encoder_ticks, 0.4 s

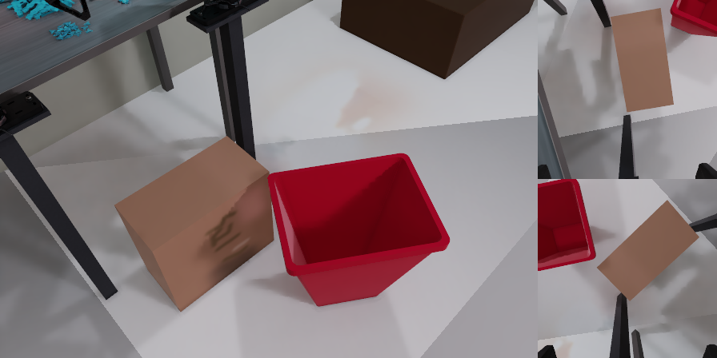R joints 131 70 68 -70 0 -4, -165 -121 184, -20 24 -95, 71 70 2, 95. L joints -101 67 66 -70 0 1, -45 71 184, -6 -32 -95, -98 20 0, 95. Camera -890 336 604, 49 -41 -77, -68 -73 -5
3540,2840,2819,1251,2052,2006,95,901,2814,2799,1253,2049,2056,95

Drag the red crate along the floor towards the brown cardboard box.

3647,2873,2808,1333,2047,1995,95,769,2837,2779,1344,2047,2066,95
